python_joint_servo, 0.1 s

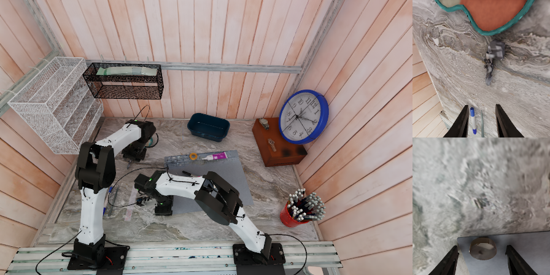R joints 64 129 98 -61 1 -25, 184 69 15, -1 -4 -100, 100 -1 -1, 58. L joints -16 129 106 -77 -28 -17, 403 272 69, -3 50 -86, -3 -86 -50, 32. Camera -105 -59 853, 64 -5 -77, -3 -100 4
right.servo_j([1.119, 2.244, 1.702, -1.067, 0.014, -0.443])
right.gripper.move(0.058)
left.servo_j([-0.276, 2.254, 1.855, -1.348, -0.491, -0.298])
left.gripper.move(0.032)

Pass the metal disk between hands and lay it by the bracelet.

right.servo_j([1.116, 2.239, 1.678, -1.026, 0.007, -0.453])
left.servo_j([-0.273, 2.250, 1.860, -1.349, -0.496, -0.298])
left.gripper.move(0.033)
